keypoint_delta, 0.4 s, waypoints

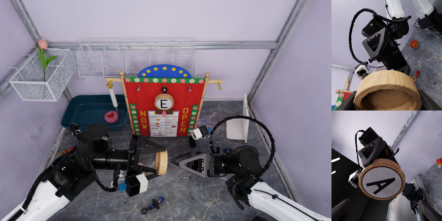R 44 488 229, -98 -19 -6, -19 84 51, 87. L -10 470 225, 98 19 5, -15 87 -46, 78. Camera 817, 1 75 67, 100 -2 0

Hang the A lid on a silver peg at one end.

R473496501505477541498512468 L501502501501490505498515494
